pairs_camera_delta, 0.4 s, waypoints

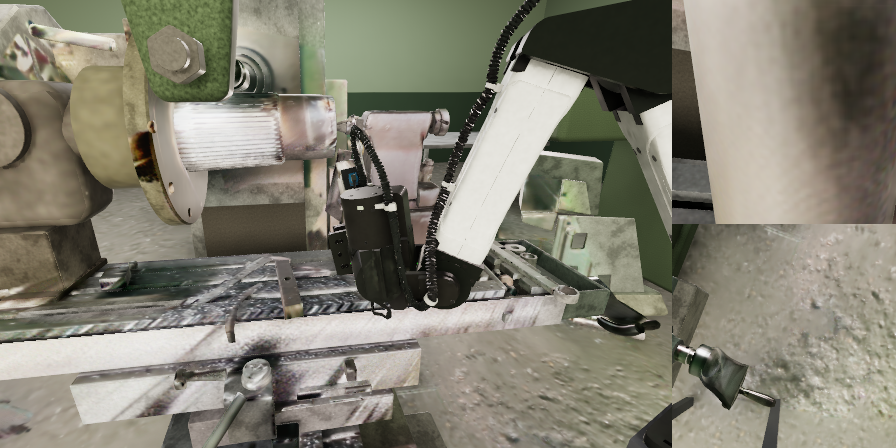R 703 -249 684, -22 69 69, 87 -18 46, 94. L 40 9 568, -6 -29 96, 97 -23 -1, 37. Camera 320, 0 -94 -35

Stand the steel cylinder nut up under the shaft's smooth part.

R: position x=+0 y=+0 z=+0 | L: position x=-31 y=-31 z=-15 rotation rx=+3.3 ry=-10.2 rz=+9.1 grip=-37
